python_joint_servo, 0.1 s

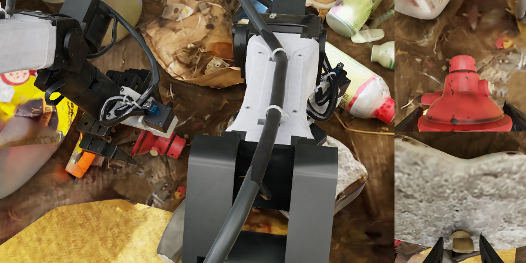R joints 15 119 90 -63 0 39, 372 -67 87, -2 -1 -100, -40 -92 1, 41. L joints 7 115 68 -39 26 100, 364 143 39, 12 -43 -90, -99 3 -14, 92. Camera 55 -174 781, 40 28 -87, 41 -90 -10
right.servo_j([0.266, 2.077, 1.577, -1.100, 0.007, 0.679])
right.gripper.move(0.041)
left.servo_j([0.124, 2.006, 1.179, -0.687, 0.458, 1.743])
left.gripper.move(0.092)

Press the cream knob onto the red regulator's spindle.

right.servo_j([0.270, 2.075, 1.574, -1.099, 0.008, 0.676])
right.gripper.move(0.000)
left.gripper.move(0.051)
